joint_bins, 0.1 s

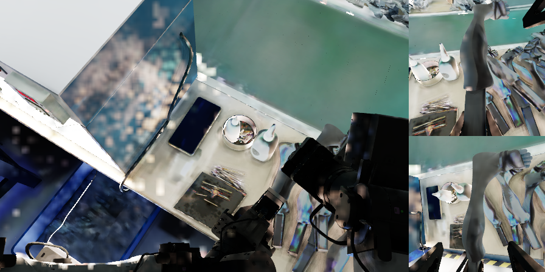R joints 19 97 95 -60 -6 30, 385 -74 233, 41 26 -88, -9 -94 -32, 79. L joints -56 87 45 4 -39 -27, 305 -37 150, 87 -16 -48, -18 -98 -1, 23. Camera 150 0 756, 35 20 -91, 50 -87 0

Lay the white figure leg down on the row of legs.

135 141 142 116 138 133 215 128 128 128 128 128 128 1
